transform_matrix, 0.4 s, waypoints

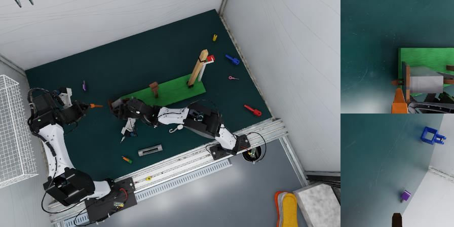R 348 162 70, 44 76 -47, 0 52 85, 70. L 381 266 177, 36 -55 -76, -1 -81 58, 13. Camera 9 12 1093, 23 -8 -97, -34 -94 0
right matrix: -0.897 0.002 0.442 0.348 0.377 0.524 0.764 0.162 -0.230 0.852 -0.471 0.070; gripper: 0.070
left matrix: 0.933 -0.009 0.359 0.381 0.202 -0.813 -0.546 0.266 0.297 0.582 -0.757 0.177; gripper: 0.013

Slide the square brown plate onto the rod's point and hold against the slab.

right matrix: -0.900 -0.001 0.436 0.347 0.371 0.522 0.768 0.163 -0.229 0.853 -0.469 0.073; gripper: 0.029
left matrix: 0.941 -0.010 0.339 0.380 0.189 -0.814 -0.549 0.256 0.282 0.580 -0.764 0.159; gripper: 0.000
